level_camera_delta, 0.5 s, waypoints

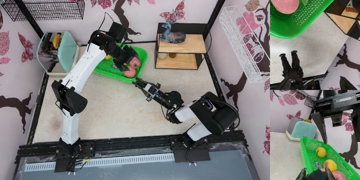R 21 683 411, -81 -15 57, 58 -40 71, 29. L -20 634 504, 53 83 17, 69 -54 49, 70. Camera 882, -1 88 48, 100 1 0

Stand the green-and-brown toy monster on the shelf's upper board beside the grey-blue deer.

R589507506469506519471 L600479507525506484501
